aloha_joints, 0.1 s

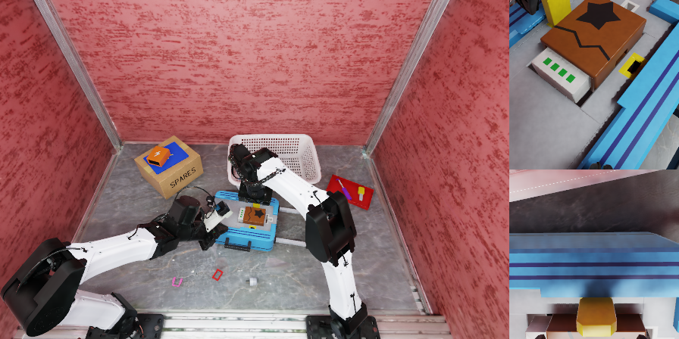R joints 38 119 108 -71 7 46, 358 -56 131, 19 -2 -98, -16 -99 -2, 47. L joints -35 80 36 3 19 16, 265 45 103, 38 -67 -63, -87 -49 0, 0. Camera -135 -45 882, 64 -1 -77, 1 -100 1
[-0.617, 1.400, 0.628, 0.044, 0.330, 0.277, 0.00, 0.655, 2.078, 1.891, -1.241, 0.119, 0.811, 0.52]

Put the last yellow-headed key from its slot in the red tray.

[-0.619, 1.421, 0.611, -0.004, 0.311, 0.278, 0.00, 0.643, 2.088, 1.849, -1.193, 0.107, 0.792, 0.53]
